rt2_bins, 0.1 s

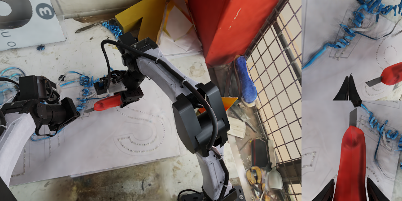R 366 21 156, -15 50 -85, 96 26 -2, 48. L 336 170 145, 26 -37 -89, 25 -87 43, 0. Camera 48 -37 873, 38 -6 -92, -15 -99 0

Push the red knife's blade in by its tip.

0 128 128 128 128 128 128 199 129 123 129 128 127 128 255
